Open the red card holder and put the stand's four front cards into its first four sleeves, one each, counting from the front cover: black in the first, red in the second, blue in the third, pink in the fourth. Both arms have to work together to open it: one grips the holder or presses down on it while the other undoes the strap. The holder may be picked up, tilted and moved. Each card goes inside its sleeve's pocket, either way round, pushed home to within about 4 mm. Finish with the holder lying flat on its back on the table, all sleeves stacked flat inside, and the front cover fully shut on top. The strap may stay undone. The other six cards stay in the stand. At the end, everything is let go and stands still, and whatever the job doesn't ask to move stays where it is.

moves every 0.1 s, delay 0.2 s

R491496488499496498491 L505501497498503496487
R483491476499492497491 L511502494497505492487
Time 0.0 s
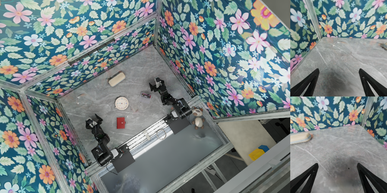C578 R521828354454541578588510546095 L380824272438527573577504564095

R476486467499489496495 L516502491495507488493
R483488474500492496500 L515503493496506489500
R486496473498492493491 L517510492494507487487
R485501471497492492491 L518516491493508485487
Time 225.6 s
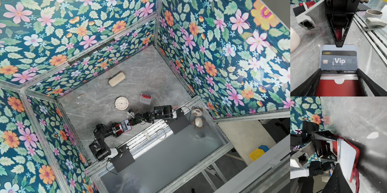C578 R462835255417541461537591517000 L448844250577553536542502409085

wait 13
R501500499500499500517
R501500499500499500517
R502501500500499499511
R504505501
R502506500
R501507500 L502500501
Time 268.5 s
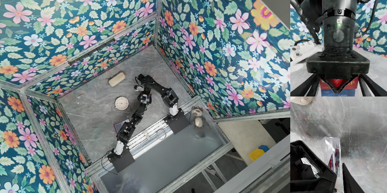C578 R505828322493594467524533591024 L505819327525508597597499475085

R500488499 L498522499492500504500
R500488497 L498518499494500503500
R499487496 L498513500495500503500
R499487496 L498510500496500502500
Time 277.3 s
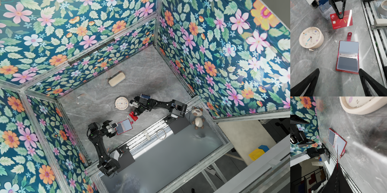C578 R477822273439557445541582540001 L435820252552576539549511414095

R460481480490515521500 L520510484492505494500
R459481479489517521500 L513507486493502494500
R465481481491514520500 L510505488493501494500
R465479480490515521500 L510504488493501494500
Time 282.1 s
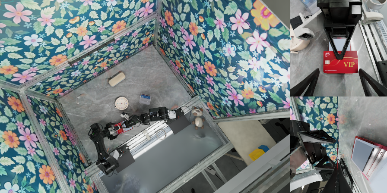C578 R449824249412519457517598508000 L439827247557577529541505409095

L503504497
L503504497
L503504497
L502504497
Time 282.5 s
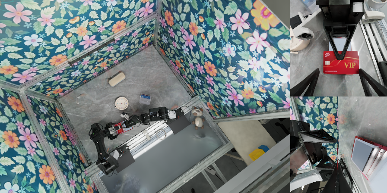C578 R449824249412519457517598508000 L440827247557577530541505409095

L502503497
L502501498
L501500499
hold
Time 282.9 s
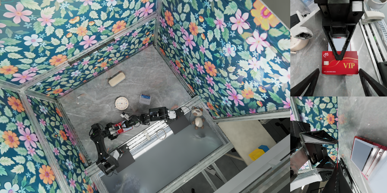C578 R449824249412520457518598508000 L440828247557577529541504409095

hold
L500501499
hold
L500502499
L500502499
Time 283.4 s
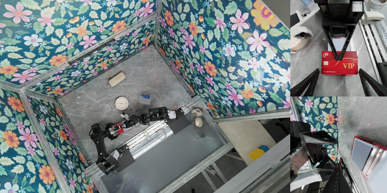C578 R449824249412520457518598508000 L440828246557577529542503409095

hold
hold
hold
hold
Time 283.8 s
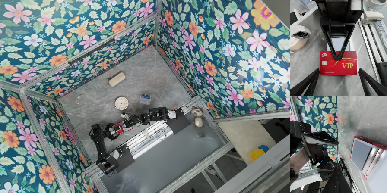C578 R449825249412520457518598508000 L441829246558577529542503409095

L499500500500500500495
L499500500500500500495
L500500500500501500492
L500500500500501500492
L500500500500500500492
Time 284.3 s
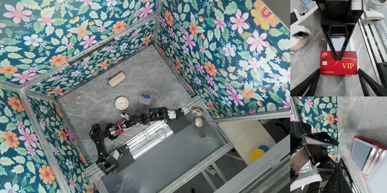C578 R449825249412520457518598508000 L441829246558577529542503409089

L500499500500500500493
L500499500500500500495
L500499500500500500495
L500499500500500500506
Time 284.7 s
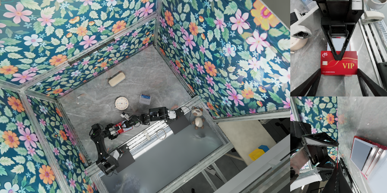C578 R449825249412520457518598508000 L441829246557577529542503409085

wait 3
R499499500500500500514
R499499500500500500514
R499499500500500500510
hold
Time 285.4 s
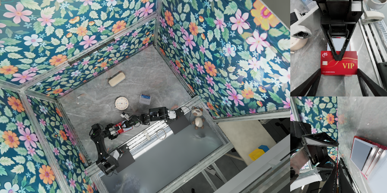C578 R449825249412520457518598508009 L441829246557577529542503409085

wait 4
R513496506
R526494512
R533492514
R529498513502500495500
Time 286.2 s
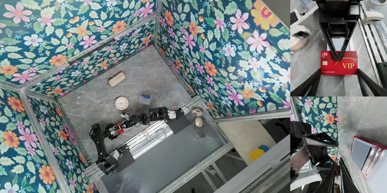C578 R450825249412521458519598508014 L441829246558576529542503409085

R523505510505499490500
R522512508507498486495 L498505500498500505500
R525521508509498482495 L496511500496501510500
R527528509509498479495 L493516500494501514500
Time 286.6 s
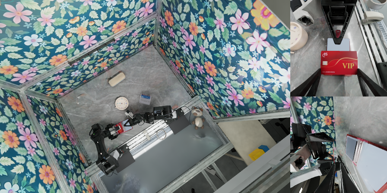C578 R458825253412526460524596510013 L441829246558577529542503409085

R528532509509499478500 L490519500493500517500
R523527508507499481500 L488518500494498515500
R521523507506500484496 L488517499494497514500
R519520507506500486500 L488517498494497513500
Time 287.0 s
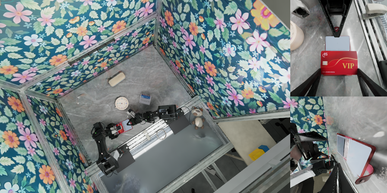C578 R463830255418543462539590518004 L441831246552582524538503408085

R516515508506500488500 L490517497495498512500
R515513508505500489500 L491516497495498511500
R513512507504500490500 L491515497496498510500
R510510506503501492506 L493514498496498510500
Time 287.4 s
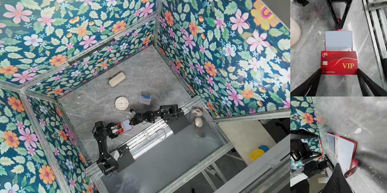C578 R467834256424554463549584522000 L440834247544587521538503408085

R507507505503501494500 L495515498495497511500
R505506504502501495500 L496515498495497512500
R504503503502501496500 L495515499495497512500
R501500502 L493512499497496510500
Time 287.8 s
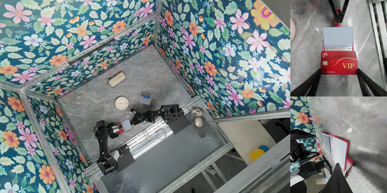C578 R469837257427559464554581524000 L440836247539590517537502407085

R500498502 L492510500498496508500
R499496502 L492509499499497506500
R498494501 L493508499499498506500
R497494500 L494507498499498505500
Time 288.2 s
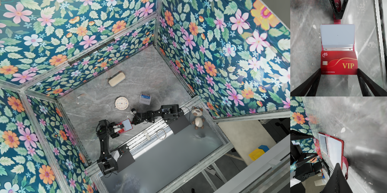C578 R471838258429562466557578524000 L440837247534593515538501407085

R498496500 L494507498499498505500
L495506499500498504500
L496503500
L498501501
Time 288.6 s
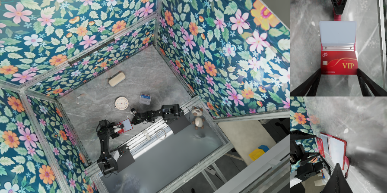C578 R470837258429561466556579525000 L439839246532594515539501408085

hold
hold
hold
hold
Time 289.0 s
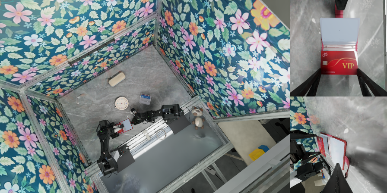C578 R470837258429561466556579525000 L438839246529594516540503408085

R502508500 L502502500
R503513501 L504504501500501499500
R503517501 L505505502
R505519501 L504504502
R506520501 L504506502500500498500
R505516501 L505507502
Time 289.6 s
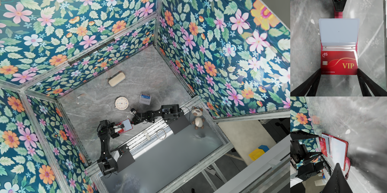C578 R469837258428560466555580525000 L439840247529594516539503408085

R504515501 L506508502499501497500
R504516501 L506506503
R505518501 L506505503
R505517501 L507505503
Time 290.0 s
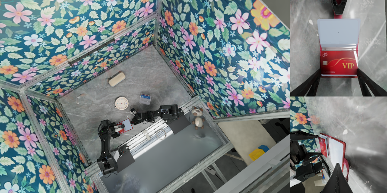C578 R469839258427560466554580525000 L440842247529594516538503408085

R506515501 L507505503
R506513501 L507504502
R506513501 L506503503
R506513501 L505502502
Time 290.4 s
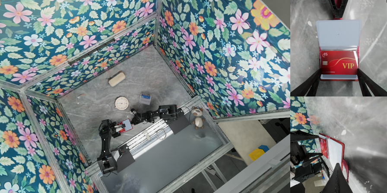C578 R469840258427560466554580525000 L441843248529594515538503407085

R507513501 L504502501
R506512501 L503502500
R504508501 L503502500
R501503500 L503502500
